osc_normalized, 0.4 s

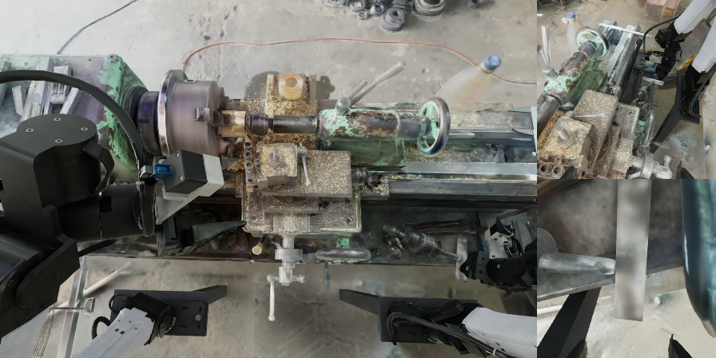R 116 -456 870, -1 2 -100, -30 -95 -1, 51. L 188 108 1334, 20 -88 -43, -97 -25 5, 59. Camera 102 52 1722, 28 2 -96, 2 -100 -2

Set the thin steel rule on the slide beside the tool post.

[0.000, 0.000, 0.000, 0.000, 0.000, 0.000, -0.09, 0.001, 0.000, 0.004, -0.004, -0.003, -0.007, -0.27]
